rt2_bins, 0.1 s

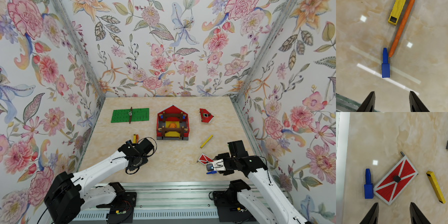R 154 -229 91, 31 35 -88, 91 15 39, 40. L 175 206 78, 28 10 -96, 48 -87 5, 42. Camera -130 47 872, 65 -2 -76, -1 -100 1

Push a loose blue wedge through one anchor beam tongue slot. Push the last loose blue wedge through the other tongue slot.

0 127 123 127 127 132 127 141 128 128 127 129 128 128 139
